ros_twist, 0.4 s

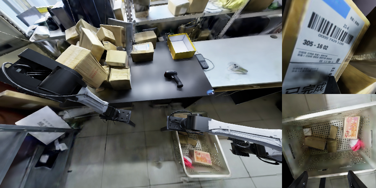R -63 -646 -215, 5 -16 -99, -100 0 -5, 64. L 121 531 95, 51 14 -85, 79 30 53, 0. Camera -86 -6 551, 44 13 -89, 15 -99 -7

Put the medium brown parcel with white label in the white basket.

right_twist: {linear: {x: 0.000, y: 0.000, z: 0.000}, angular: {x: 0.00, y: 0.00, z: 0.00}}
right_gripper: {position: 0.065}
left_twist: {linear: {x: -0.034, y: -0.016, z: -0.014}, angular: {x: -0.08, y: 0.10, z: 0.02}}
left_gripper: {position: 0.000}
